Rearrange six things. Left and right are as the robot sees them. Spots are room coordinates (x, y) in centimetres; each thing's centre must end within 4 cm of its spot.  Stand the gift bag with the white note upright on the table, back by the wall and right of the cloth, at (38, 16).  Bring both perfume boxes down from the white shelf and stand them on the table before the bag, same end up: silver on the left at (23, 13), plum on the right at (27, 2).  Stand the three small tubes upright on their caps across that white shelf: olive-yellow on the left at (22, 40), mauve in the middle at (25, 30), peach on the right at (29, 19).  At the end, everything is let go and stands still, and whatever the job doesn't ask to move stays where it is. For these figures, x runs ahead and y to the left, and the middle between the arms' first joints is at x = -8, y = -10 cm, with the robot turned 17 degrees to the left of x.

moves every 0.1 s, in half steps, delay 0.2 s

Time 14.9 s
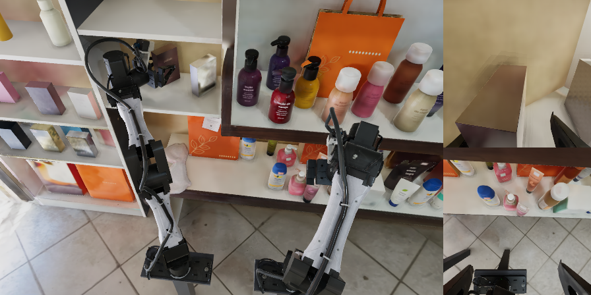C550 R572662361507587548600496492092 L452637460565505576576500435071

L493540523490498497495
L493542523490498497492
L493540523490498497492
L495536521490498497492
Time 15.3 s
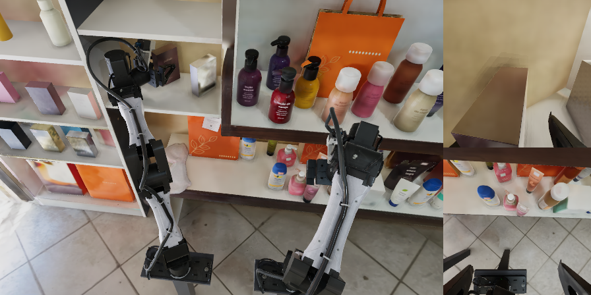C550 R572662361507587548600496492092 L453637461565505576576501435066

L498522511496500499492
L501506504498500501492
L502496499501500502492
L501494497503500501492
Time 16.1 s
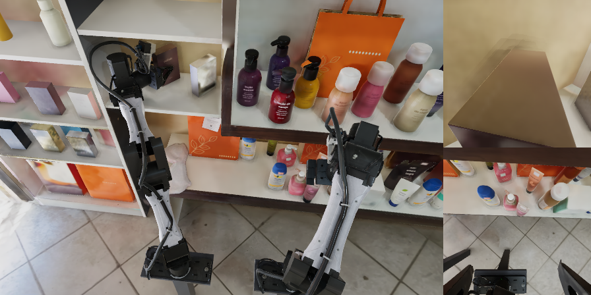C550 R572662361507587548600496492092 L452643464564507576577496436043

L499500498500500500492
L499500498500500500492
L499500498499500498492
L499500498499500498492
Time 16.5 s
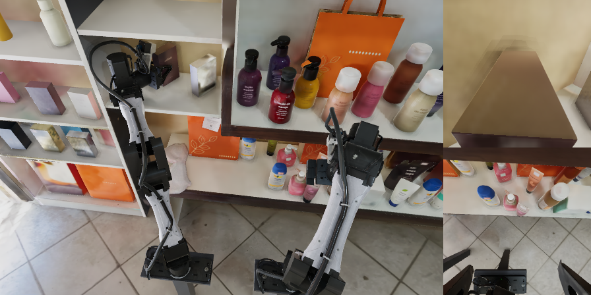C550 R572662361507587548600496492092 L452642464564507577577497436033

L499500498499500498492
L501500497499500498492
L501502497499500498495
L497490491499500498506
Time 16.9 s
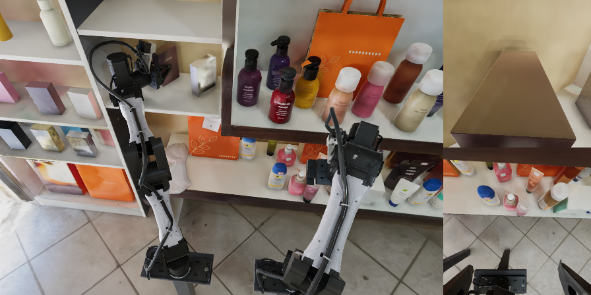C550 R572662361507587548600496492092 L452642465564507577577498436030

L497478484
L498470471
L502458457
L505452428507498495500
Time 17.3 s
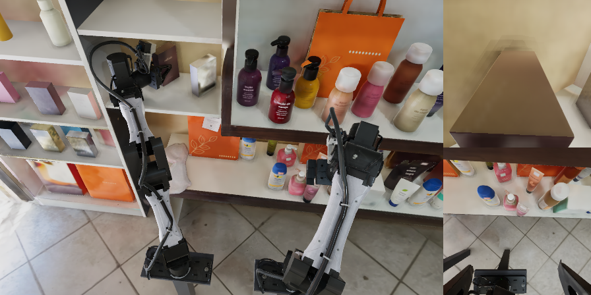C550 R572662361507587548600496492092 L452642464564507577577497436030

L510444401513496495500
L521440366514490493500
L528438344514486493500
L534444331511482496500
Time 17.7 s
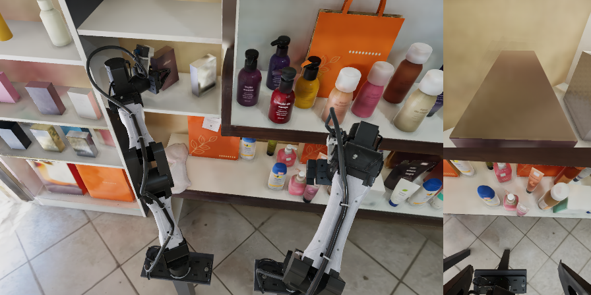C550 R572662361507587548600496492092 L452641455562505578578495438030

L532452332506476500500
L530472337503472503500
L527490340500472506500
L527520364499472509500
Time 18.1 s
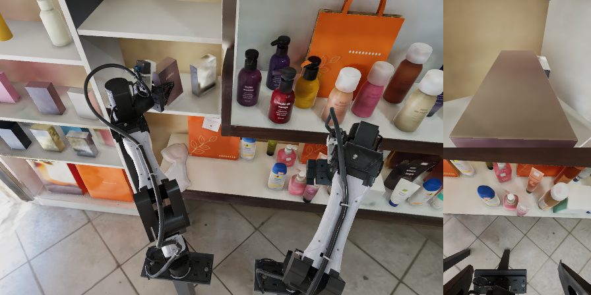C550 R572662361507587548600496492092 L459635427556501583583495444030

L528542386500472511500
L534582427501470510500
L539614459501468508500
L542632486502468506500
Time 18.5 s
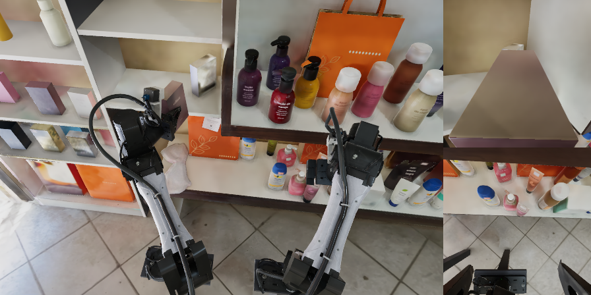C550 R572662361507587548600496492092 L466640402545504589589495455030

L532632501503460503500
L522626509505456502500
L515622514506452500500
L512620521504448499500
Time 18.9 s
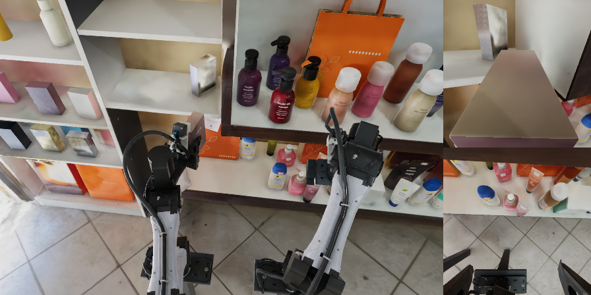C550 R572662361507587548600496492092 L481662397540503592592499460030

L512618523501448497500
L509606526497450499500
L507604527494454500500
L512592528492458503500
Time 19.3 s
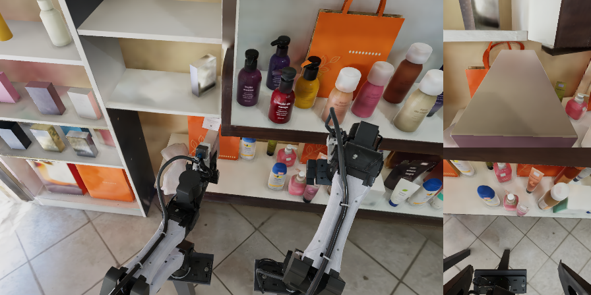C550 R572662361507587548600496492092 L491682399529498596596499471030

L519588529491464503500
L528588532489466504500
L540586537490466501500
L556586546491466499500
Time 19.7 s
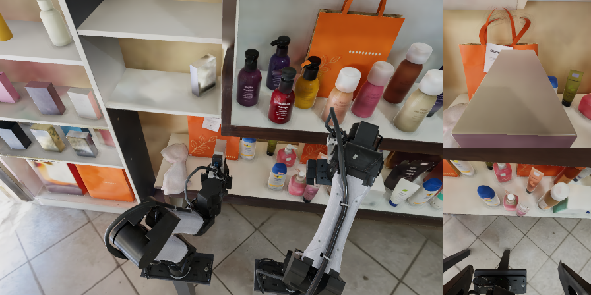C550 R572662361507587548600496492092 L498699403515502599599500485030

L568582555496466495500
L551574544495470493500
L532560531495476493500
L511532519501480491500
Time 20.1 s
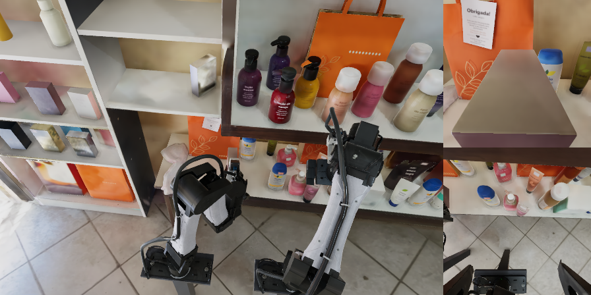C550 R572662361507587548600496492092 L510717409503510599600504497030

L505522513504486492500
L501516508504490494500
L502510506502494495500
L505504507502496495500
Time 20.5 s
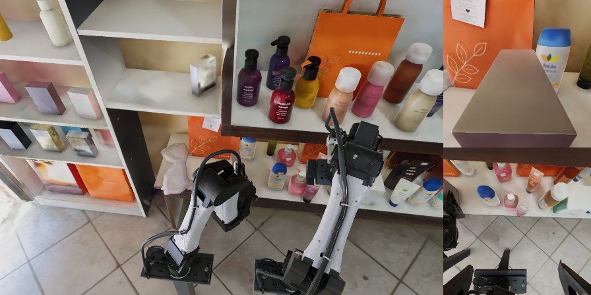C550 R572662361507587548600496492092 L512725411496512599600502504030

L506502506
L506502506
L506502506
L506502506
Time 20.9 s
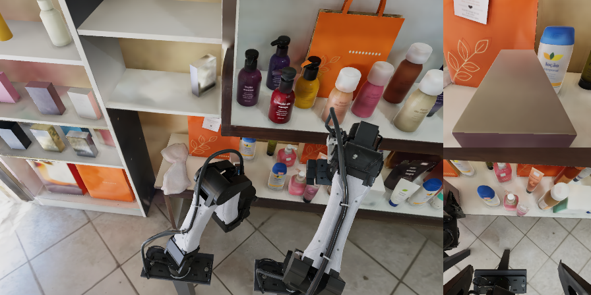C550 R572662361507587548600496492092 L512726411495512599600501505030

L506502506
L505502502
L503502501
hold
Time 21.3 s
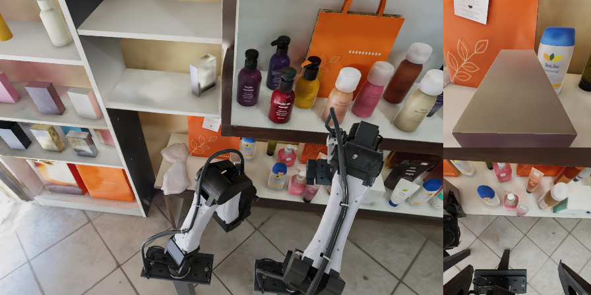C550 R572662361507587548600496492092 L512726412494511599600500506030

hold
hold
hold
L502502499501500502533
L502502499501500502533
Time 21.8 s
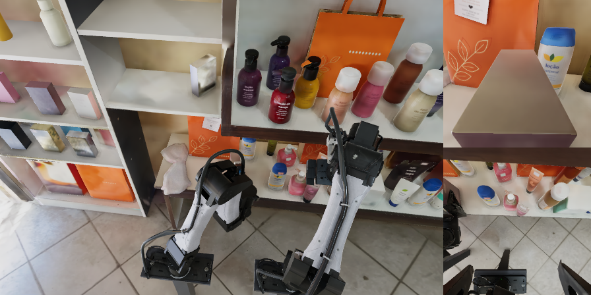C550 R572662361507587548600496492092 L512726412493511599600500507030

L501500497501500502519
hold
L499496484
L500496468
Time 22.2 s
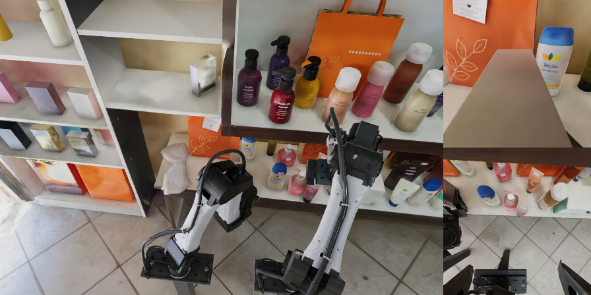C550 R572662361507587548600496492092 L513726412494511599600499506062

L499494449498502501500
L493490437496504501500
L488478436495508498500
L485470438496514495500
